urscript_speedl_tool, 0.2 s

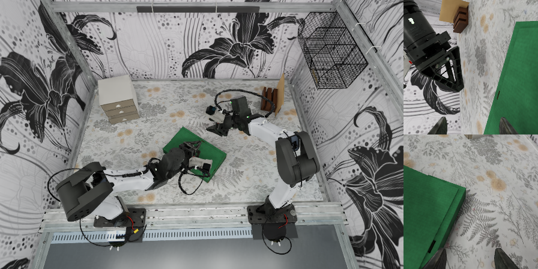R 51 819 528, -74 60 28, 28 -11 95, 50. L -1 808 405, 61 35 71, -7 92 -39, 50. Camera 936, 1 87 50, 100 -2 0

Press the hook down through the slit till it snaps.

halt
